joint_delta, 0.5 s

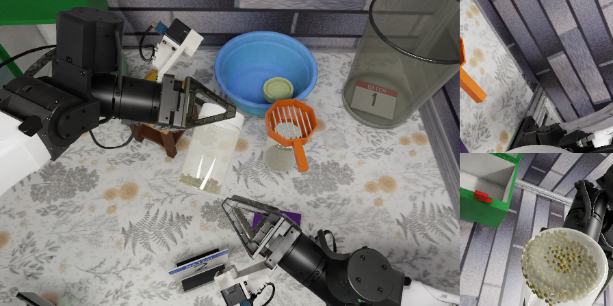R joints 67 57 13 54 15 -115, 163 -18 260, 60 79 16, -40 12 91, 90. L joints -28 83 76 -24 57 -33, 276 5 329, 4 -96 -29, -49 -27 83, 62. Camera -3 -2 709, 49 -2 -87, 0 -100 2

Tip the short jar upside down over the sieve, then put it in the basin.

R496484508522503503501 L499510520492508500478
